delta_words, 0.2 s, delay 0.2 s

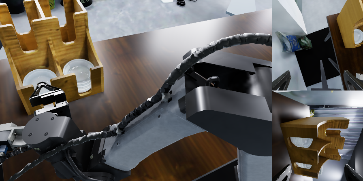R -161 431 327, -47 19 86, -9 -98 17, 92. L -421 240 280, -13 87 47, 98 3 21, 93. Camera 554, 7 75 66, 99 -10 0

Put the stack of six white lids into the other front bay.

R right 12 up 17 near 9 tipnear 1 cw 1 tipright 1 open 1 L right 0
